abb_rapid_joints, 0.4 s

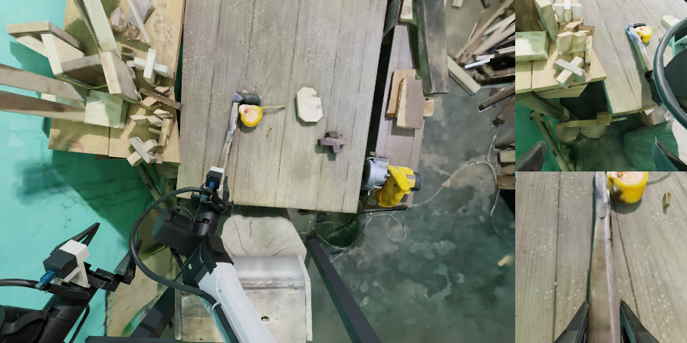R joints 52 158 118 -22 40 57, 444 96 -80, 72 -11 -68, -22 -97 -8, 26. L joints 8 77 25 10 23 19, 336 286 66, 74 -28 -62, -35 -94 0, 92. Camera 492 -31 500, -5 4 -100, 0 -100 -4
T_ROB_R: MoveAbsJ [52.1,158.1,117.5,-21.9,40.4,57.0], vmax, fine, tool0;
T_ROB_R: g_MoveTo 25.9;
T_ROB_L: MoveAbsJ [8.3,76.8,24.8,9.9,22.6,18.9], vmax, fine, tool0;
T_ROB_L: g_MoveTo 91.7;

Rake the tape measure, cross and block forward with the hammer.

T_ROB_R: MoveAbsJ [53.8,152.6,109.4,-22.2,42.9,60.2], vmax, fine, tool0;
T_ROB_R: g_MoveTo 0.0;
T_ROB_L: g_MoveTo 91.8;
